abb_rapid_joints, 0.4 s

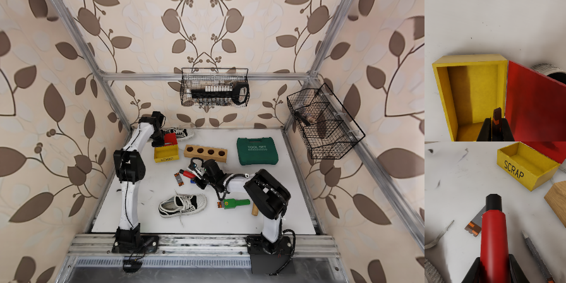R joints 43 106 51 18 -16 -13, 311 56 77, 37 74 -57, 90 -44 2, 29. L joints -6 138 132 -72 -7 -106, 518 277 103, 22 11 -97, 96 17 23, 8. Camera -123 -57 912, 63 1 -77, 1 -100 -1
T_ROB_R: MoveAbsJ [43.2,106.5,51.3,18.4,-16.1,-13.2], vmax, fine, tool0;
T_ROB_R: g_MoveTo 28.8;
T_ROB_L: MoveAbsJ [-5.9,138.3,132.1,-72.0,-6.9,-105.6], vmax, fine, tool0;
T_ROB_L: g_MoveTo 8.2;

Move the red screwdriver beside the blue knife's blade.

T_ROB_R: g_MoveTo 0.0;
T_ROB_L: MoveAbsJ [-5.7,138.5,130.5,-75.6,-4.5,-105.6], vmax, fine, tool0;
T_ROB_L: g_MoveTo 0.0;
